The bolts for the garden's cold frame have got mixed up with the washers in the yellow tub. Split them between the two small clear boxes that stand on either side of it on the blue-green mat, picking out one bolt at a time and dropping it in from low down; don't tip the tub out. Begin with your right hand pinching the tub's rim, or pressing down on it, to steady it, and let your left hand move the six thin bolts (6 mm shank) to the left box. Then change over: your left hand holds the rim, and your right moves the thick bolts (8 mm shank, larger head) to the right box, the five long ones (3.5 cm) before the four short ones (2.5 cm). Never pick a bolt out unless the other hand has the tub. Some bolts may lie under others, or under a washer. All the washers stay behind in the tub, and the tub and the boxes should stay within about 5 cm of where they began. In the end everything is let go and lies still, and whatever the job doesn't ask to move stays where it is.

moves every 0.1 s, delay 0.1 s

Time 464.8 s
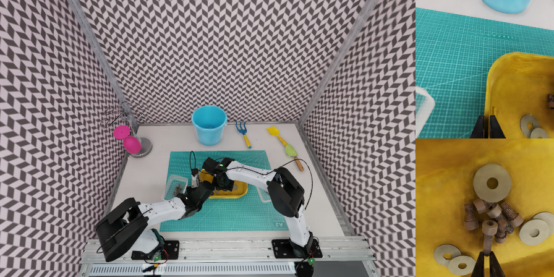C551 R515715343507599513595497470007 L487707343508562578598483504007

R536425498500492501500
R535448495500493500500
R525472497499496500500
R512492496498497500500
R506500496498498499500
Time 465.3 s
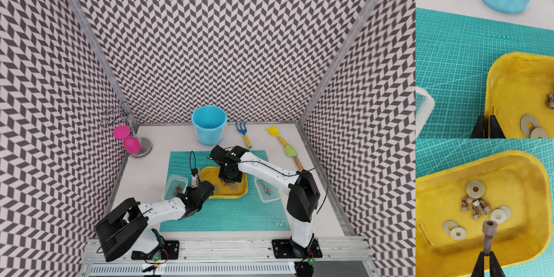C551 R523696343506599514597498476007 L487707343508562578598483504007

R504497497
R502496499
R502496499
R502496499
R502496499
R502496499
R502496499
R502496499
R501496499
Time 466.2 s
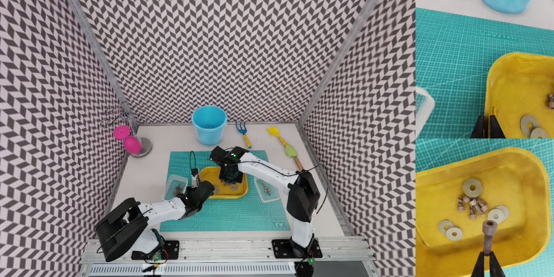C551 R524697343507599513597496478007 L487707343508562578598483504007

R500495499
R500495499
R500495499
R511491499500498502500
R523486498500497502500
R535485498501496502500
R541484501502495503500
